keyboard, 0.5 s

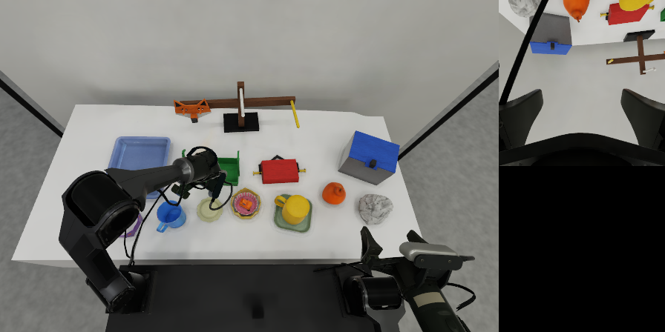R 317 536 107, 2 45 89, -100 -7 6, 99. L -184 723 326, -42 87 27, 46 -5 89, 91. Camera 859, 2 89 46, 100 -2 0

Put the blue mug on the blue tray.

L> a17 f25 s56 k2 q27 l1 z8
